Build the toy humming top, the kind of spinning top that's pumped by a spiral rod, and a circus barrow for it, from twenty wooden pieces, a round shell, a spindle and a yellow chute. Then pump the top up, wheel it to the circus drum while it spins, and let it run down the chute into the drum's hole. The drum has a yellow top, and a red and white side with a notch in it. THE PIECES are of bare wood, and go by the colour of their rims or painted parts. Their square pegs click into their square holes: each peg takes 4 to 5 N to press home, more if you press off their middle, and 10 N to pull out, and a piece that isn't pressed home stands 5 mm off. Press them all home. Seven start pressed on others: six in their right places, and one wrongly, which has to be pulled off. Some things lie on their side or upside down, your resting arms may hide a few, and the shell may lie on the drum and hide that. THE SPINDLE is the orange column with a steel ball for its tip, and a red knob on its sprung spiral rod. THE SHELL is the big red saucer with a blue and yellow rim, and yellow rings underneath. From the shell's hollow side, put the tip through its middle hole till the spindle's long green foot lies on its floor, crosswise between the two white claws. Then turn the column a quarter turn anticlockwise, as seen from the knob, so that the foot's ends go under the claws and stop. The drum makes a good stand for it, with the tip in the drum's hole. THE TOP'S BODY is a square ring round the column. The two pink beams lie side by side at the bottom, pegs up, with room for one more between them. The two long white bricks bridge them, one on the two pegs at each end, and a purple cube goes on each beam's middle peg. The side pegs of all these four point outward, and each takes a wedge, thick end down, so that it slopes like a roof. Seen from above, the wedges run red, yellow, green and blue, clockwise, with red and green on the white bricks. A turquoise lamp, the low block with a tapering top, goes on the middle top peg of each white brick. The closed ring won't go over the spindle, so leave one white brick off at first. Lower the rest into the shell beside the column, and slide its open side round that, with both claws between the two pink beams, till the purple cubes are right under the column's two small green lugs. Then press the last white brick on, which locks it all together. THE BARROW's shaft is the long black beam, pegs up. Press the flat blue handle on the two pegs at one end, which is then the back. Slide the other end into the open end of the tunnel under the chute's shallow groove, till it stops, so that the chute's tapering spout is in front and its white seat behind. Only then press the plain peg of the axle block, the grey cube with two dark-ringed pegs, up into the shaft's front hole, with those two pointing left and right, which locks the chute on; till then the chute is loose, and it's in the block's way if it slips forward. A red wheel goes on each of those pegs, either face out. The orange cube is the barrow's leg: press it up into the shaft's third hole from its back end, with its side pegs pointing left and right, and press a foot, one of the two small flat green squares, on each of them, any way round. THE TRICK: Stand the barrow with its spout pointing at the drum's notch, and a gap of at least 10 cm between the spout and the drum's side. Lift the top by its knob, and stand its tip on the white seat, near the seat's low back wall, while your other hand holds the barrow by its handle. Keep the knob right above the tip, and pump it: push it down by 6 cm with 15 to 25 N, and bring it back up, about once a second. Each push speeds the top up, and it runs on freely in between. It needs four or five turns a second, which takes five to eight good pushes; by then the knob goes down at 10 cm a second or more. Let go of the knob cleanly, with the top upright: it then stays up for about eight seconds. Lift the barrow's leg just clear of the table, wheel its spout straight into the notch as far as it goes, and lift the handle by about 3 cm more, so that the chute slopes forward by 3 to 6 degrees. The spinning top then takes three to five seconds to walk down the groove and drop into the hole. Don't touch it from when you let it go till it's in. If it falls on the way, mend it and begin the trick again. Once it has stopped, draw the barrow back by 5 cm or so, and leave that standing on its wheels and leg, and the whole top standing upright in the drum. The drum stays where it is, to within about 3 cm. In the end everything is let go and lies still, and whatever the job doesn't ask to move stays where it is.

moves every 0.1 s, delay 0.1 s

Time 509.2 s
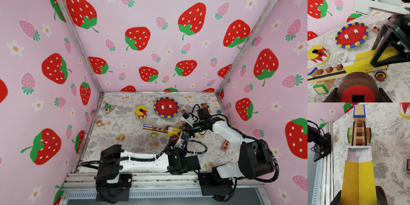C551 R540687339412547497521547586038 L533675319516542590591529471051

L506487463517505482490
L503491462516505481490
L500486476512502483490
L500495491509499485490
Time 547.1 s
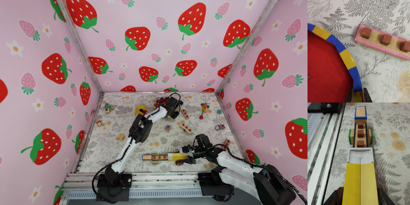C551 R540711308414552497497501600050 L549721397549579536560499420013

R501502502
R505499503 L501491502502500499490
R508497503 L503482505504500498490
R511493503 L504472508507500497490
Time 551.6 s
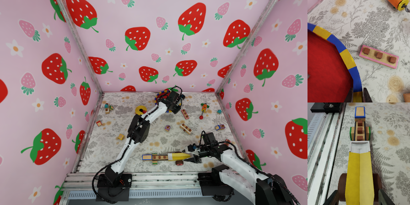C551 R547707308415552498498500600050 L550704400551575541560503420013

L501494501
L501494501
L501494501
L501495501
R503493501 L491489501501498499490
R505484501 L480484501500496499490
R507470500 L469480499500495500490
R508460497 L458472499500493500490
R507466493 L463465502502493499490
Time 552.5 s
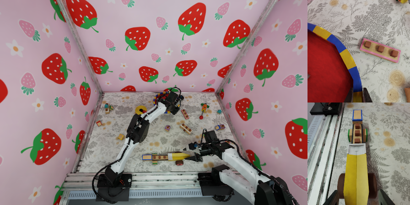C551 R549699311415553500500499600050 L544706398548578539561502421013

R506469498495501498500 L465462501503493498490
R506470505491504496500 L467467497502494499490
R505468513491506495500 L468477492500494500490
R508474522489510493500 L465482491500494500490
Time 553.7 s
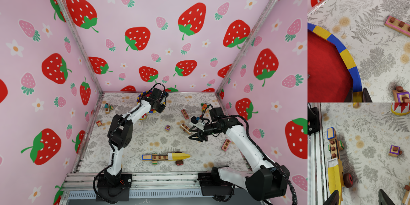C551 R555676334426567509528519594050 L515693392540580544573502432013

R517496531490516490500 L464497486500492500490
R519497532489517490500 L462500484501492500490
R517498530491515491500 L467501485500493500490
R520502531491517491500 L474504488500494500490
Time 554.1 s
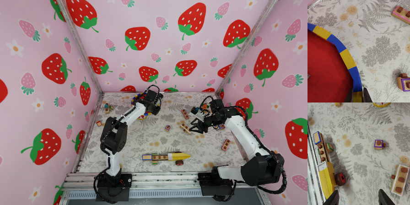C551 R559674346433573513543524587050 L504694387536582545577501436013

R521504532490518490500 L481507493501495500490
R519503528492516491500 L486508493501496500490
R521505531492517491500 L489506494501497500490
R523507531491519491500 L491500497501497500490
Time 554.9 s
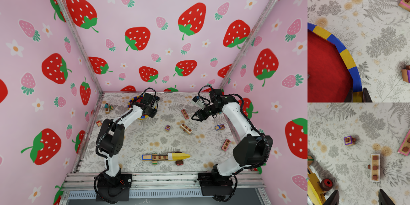C551 R568677364449584519571528565050 L501696385535582546578502438013

R524511527494518492500 L493497498
R526512530494520491500 L495500499
R522509526496517492500 L497503500
R524512527496519491500 L499504500
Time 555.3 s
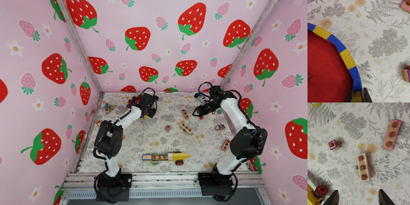C551 R573680373458589521582527550050 L500695385534581549580503440013

R527513529496521491500 L500503499
R531515537497524490500 L501502499
R533519539498526489500 L500502500
R534521537498527489500 L500502500
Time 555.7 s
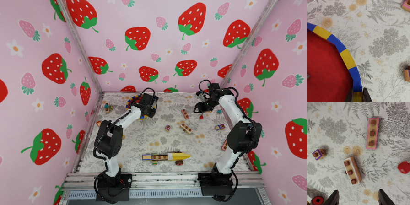C551 R580685381469593522592523531050 L499695385534581548580503440013

R534519537500528489500 L500502499
R535518538501528489500 L501502499
R536518537502529489500 L500502499
R536518536503529489500 L501502500
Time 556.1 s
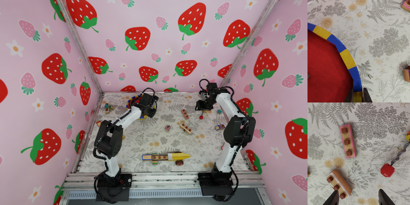C551 R587693390483596524599516506050 L499695385534581548580503440013

R536518535504529489500
R537518535505529489500
R537517535506529489500
R538517534507529489500
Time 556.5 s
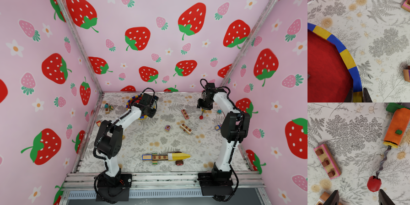C551 R595700398497597526598508481050 L499695385534581548580503440013

R539516533507529489500
R531509525507522491500
R528509523506516492500
R525508519506511493500
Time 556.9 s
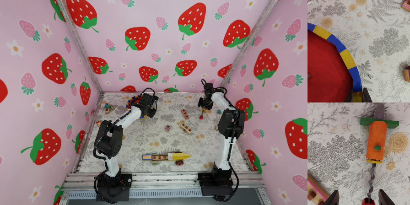C551 R602707404509596527592502460050 L499695385534581548580503440013

R525510520505508494500
R524511518504507494500
R521508516504506495500
R517505514504504495500
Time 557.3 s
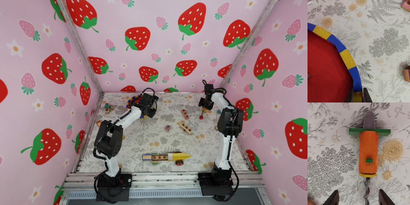C551 R606711407513595527589501455050 L499695385534581548580503440013

R515502513504503495500
R515502513504502495500
R516503513504502496500
R516504512503502496500
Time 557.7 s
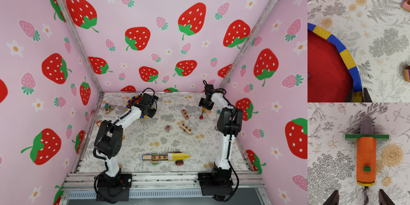C551 R608713409513595528589501454050 L499695385534581548580503440013

R516504512503502496500
R513502510503501496500
R510500508503500496500
R509498508503500496500
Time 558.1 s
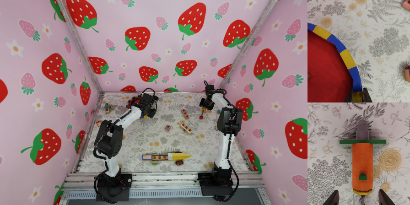C551 R610714410513595528588501453050 L499695385534581548580503440013

R508498507503500496500
R508499507503500496500
R508499506503500496500
R508499505502500496500
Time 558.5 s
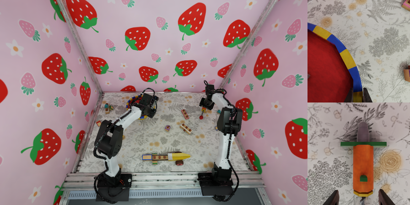C551 R610714411514594530588502453050 L499695385534581548580503440013

R507500502501501497500
R505501501
R502502500
R500502499
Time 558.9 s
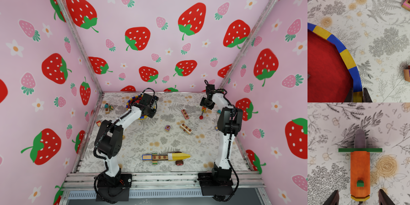C551 R612714412517594531588500453050 L499695385534581548580503440013

hold
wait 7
R501507503498500500500 L500507501
R504513506496500501500 L500516502501500499490
R505518509496500501500 L500519502
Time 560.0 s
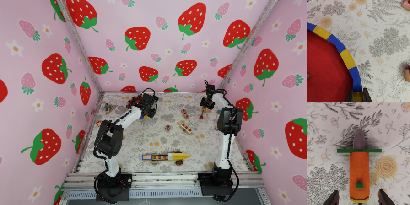C551 R612715412517594530588499453050 L500696385534581549580503440013

R506517508497500501500 L500521500
R505511504 L499517499
R504505505 L500512500
R503502506 L500509500
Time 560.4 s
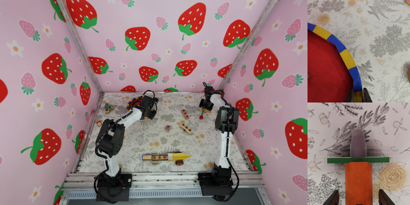C551 R613723414517595525588497452050 L500701386534581549580503440013

R503501508 L500509500
R502499507 L499511497499501500490
R502497507 L498513494497501500490
R502494507 L497515492496501500490
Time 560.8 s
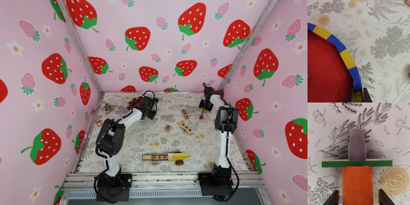C551 R613725414517595525588497452050 L500702386534580549580503440013

R502494506 L498514492496501500490
R502494506 L498511494496500500490
R502494506 L498509495
R501495505 L498507496
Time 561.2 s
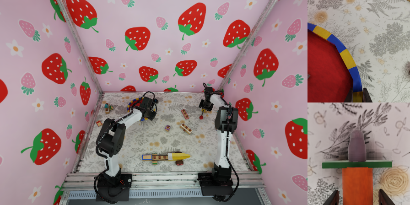C551 R614724415517595526588497452050 L500703385534581548580502440013

R500497503 L498508496
L498508496
L498508496
L498507496
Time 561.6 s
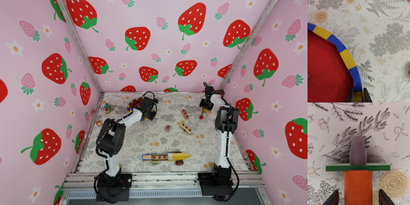C551 R614723415516595527588498452050 L500703385534581548580502440013

L498507496
L498507495
L498507495
L498507495
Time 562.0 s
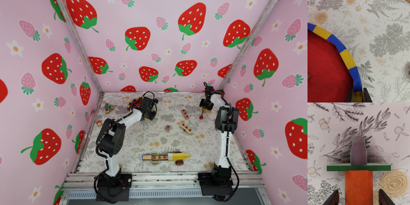C551 R614723415516595527588499452050 L500703385535580549580502440013

L498507495497500501490
L497507495497500501490
R500500500500500500460 L497507495497500501519
R500500500500500500460 L497507495497500501519
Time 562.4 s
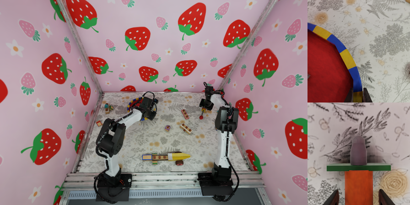C551 R614723415516595527588499452033 L500703385535580549580502440014

R500500500500500500467 L497506495497500501516
R500500500500500500469 L500502497
R500500500500500500469 L501501497
R500500500500500500469 L501501497
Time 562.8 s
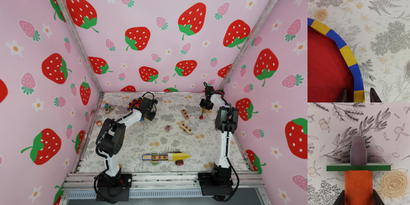C551 R614723415516595527588499452031 L499704385534581548580502440030

L501501497
L501501497
R500493500 L496491492
R500486500 L493481486
R500486500 L492478486
R500490499 L493474489
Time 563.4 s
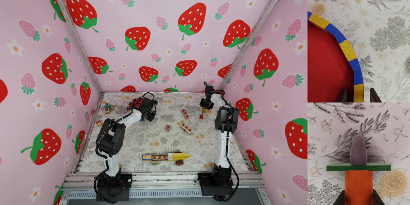C551 R614721416516595528588499452031 L498704382533583545580501440030

R500496496 L494476493
R500498496 L495480495503500499500
R500497497 L496479496504500499500
R500497498 L496478497504500498500
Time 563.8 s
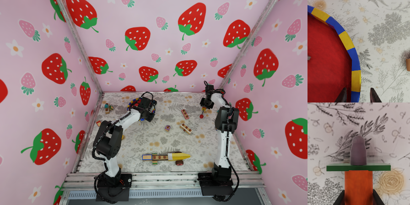C551 R614721416516595527588499453031 L496702380532584543580500440030

R500497498 L497479499505500498500
R500497499 L498482500505500498500
R500496500 L499484501505500498500
R500497500 L499485501505500498500
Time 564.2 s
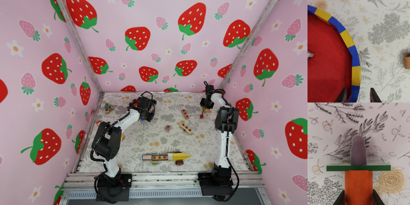C551 R614721416516595527588498453031 L496700379532584543580500440030

R500497500 L499485502505500498500
R500497500 L499484502505500498500
R500497500 L500485503505500498500
R500497500 L500490503503500499500
R500497500 L501496503
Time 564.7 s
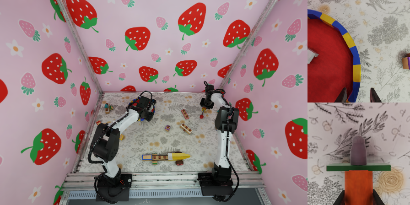C551 R614721416516595527588498453031 L495696379533582546580501440030

R500497500 L501500503
R500497500 L501500503
R500497500 L501500503
R500497500 L501500503
R500497500 L501500502
R500496501 L501500502
R500496501 L501500502
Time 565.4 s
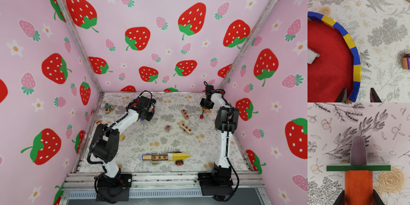C551 R614721415516595526588498453031 L495696379533582546580501440030

R500497502 L501500502
R500497501 L501500502
L501500502
L501500502
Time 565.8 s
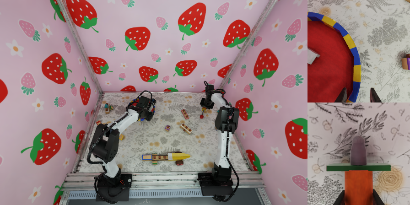C551 R614720415516595527588498453031 L495696379534582546580501440030

hold
hold
hold
hold
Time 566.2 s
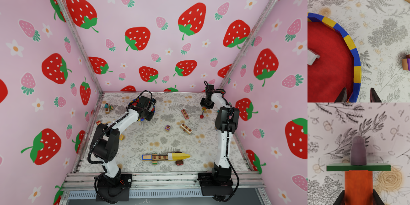C551 R614720415516595527588498453031 L496696379534582546580501440030

hold
R490494502500496500490 L491493496501498500500
R479487502500492500490 L482486492501495499500
R466485502500487500490 L472478486502493499500
R454482502500483501490 L465472479502491498500
R451483503501482501490 L465475473500490499500
R451488500500481501490 L464481469498489499500
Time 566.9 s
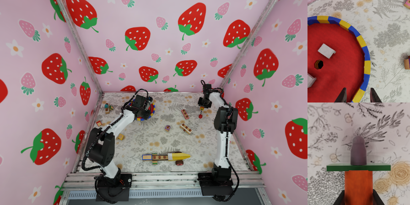C551 R603716416512595529594499465031 L488687378533578554584503445030

R454492498499482501490 L464488466496488500500
R457495495499483501490 L463492464495488500500
R456498492498482501490 L462493463496488500500
R454499490498481501490 L462495461497487499500
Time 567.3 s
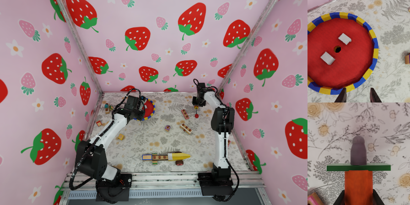C551 R590713415506595531598500482031 L478679372528576558589502454030

R455499491499482501490 L463498460496487499500
R454500490499481501490 L466503461496487499500
R453501489500481501490 L468507462496488499500
R457500490500482501490 L471512463496489500500
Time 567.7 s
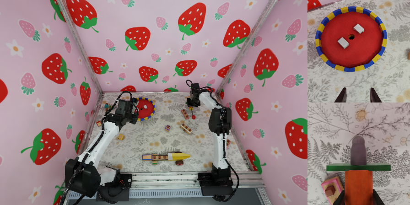C551 R577713412500595530600500500031 L468675363523574563594501465030

R456500489501482501490 L477517469496491500500
R455499489501481501490 L483520476496493500500
R458500488501482501490 L487522481495494500500
R456500487501482502490 L491518487496495500500
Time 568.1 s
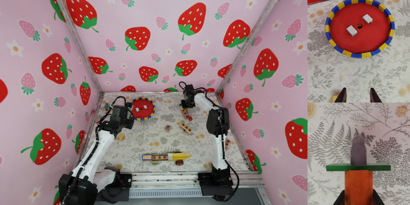C551 R564712408494595530598500518031 L463678356519575563596501471030

R455501485501481502490 L494512490497496500500
R458501485501482502490 L496508492498497500500
R457501483501481502490 L496507492498498500500
R457501481501481502490 L496507492
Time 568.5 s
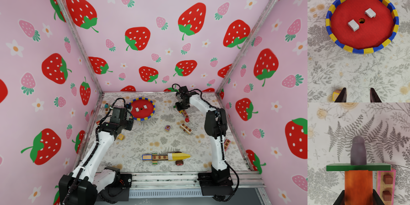C551 R552712403488595529594501535031 L462679356518576563596501472030

R460501482501482502490 L496507492
R459500480501482502490 L497507493
R458501478501481502490 L498506495
R461501478501482502490 L499504497
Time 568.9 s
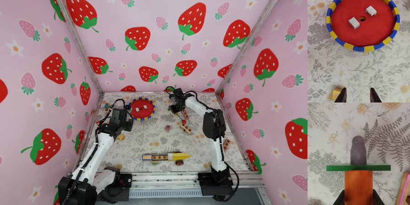C551 R540712397483595527586501551031 L461681354517576563596500473030

R461502476501481502490 L499502498
R461502475501481503490
R464502476501482503490
R463502474501482503490
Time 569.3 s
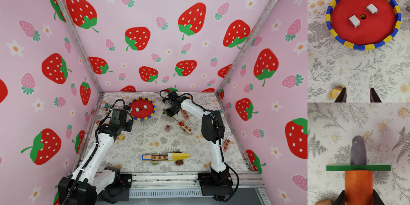C551 R529712389477594524575501566031 L461681354517577562596500473030

R462502472501481503490
R465502473501482503490
R464502470501481503490
R464503469501480503490
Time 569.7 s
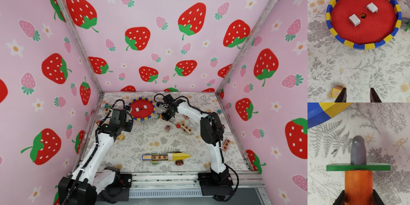C551 R521712382473594521564501577031 L461681354517577562596500473030

R468503470501482503490
R467503468501481503490
R468504466500481503490
R470503468500482504490
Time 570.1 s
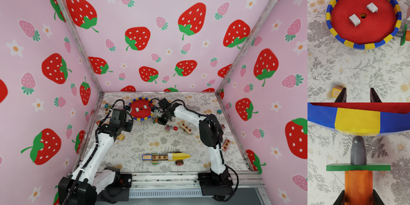C551 R511712371468593517547501588031 L461681354517577562596500473030

R470504465500481504490
R471505463501480504490
R473504465501482504490
R472505463500481504490
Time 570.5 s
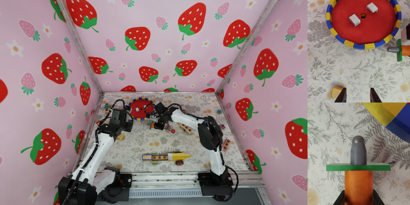C551 R504713361463592511530500595031 L461681354517577562596500473030

R472506462500481504490
R476507464500482504490
R478510464500482504490
R481511467500484504490
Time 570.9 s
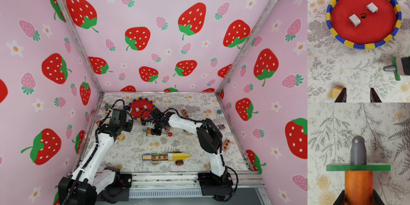C551 R497715350460592506514500599031 L461681354517577562596500473030

R483511471500486504490
R485509476500488504490
R488510484499492503490
R491511490499495503490
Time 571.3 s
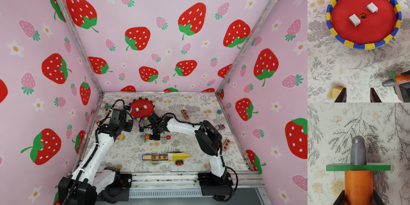C551 R494718343458591502502499600031 L461681354517577562596500473030

R493513493499496502490
R495516492498497501490
R495517492498497501490
R495519492497497501490
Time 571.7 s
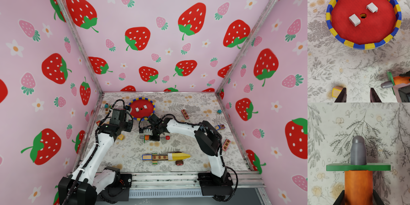C551 R493719343457590503501497600031 L461681354517577562596500473030

R496520492497497500490
R496520492497497500490
R496520492497498499490
R497520491496498499490
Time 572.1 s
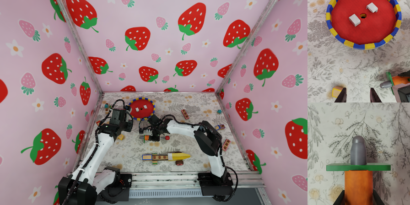C551 R493720344455589504501496600031 L461681354517577562596500473030

R497519491496498499490
R498519491496498498490
R499519491495498498490
R499519491495498498490
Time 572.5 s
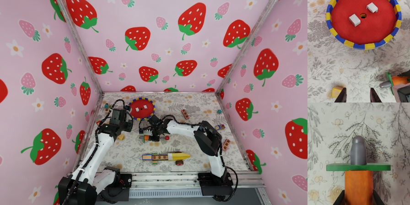C551 R493720343455589504500496600031 L461681354517577562596500473030

R499518492496498498490
R500515493497499498490
R500507496
R501507497
